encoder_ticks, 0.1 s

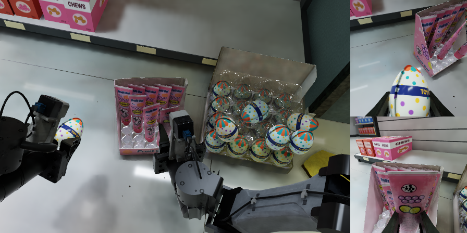R joints 63 95 25 59 49 8, 277 -40 143, 96 25 -12, 25 -97 -2, 26. L joints -34 47 27 -16 -5 -3, 246 164 147, 72 -38 -58, -46 -89 -1, 49. Camera -29 11 700, 51 -10 -86, -4 -99 10
2770,3124,2336,2723,2601,2142,26,1665,2577,2358,1864,1989,2012,49

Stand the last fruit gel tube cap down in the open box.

2768,3128,2331,2730,2599,2136,20,1665,2577,2358,1864,1989,2012,42
